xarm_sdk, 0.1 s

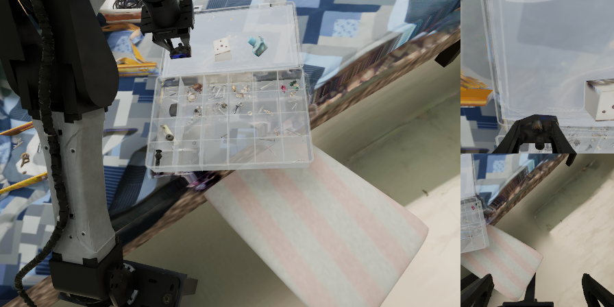R 278 -273 325, 47 0 -88, -1 -100 -1, 93. L 482 249 73, 6 -1 -100, 25 -97 2, 33. Camera 54 -6 559, 37 17 -91, 20 -97 -10
right.set_servo_cartesian([278.2, -273.1, 325.2, -179.5, -28.1, -0.6])
right.set_gripper_position(848)
left.set_servo_cartesian([482.5, 248.6, 72.9, 178.9, -3.1, 14.8])
left.set_gripper_position(303)

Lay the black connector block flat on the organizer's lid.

right.set_servo_cartesian([278.2, -272.9, 325.2, -179.5, -28.1, -0.6])
right.set_gripper_position(850)
left.set_servo_cartesian([499.7, 245.6, 66.4, 177.8, -5.6, 13.0])
left.set_gripper_position(265)
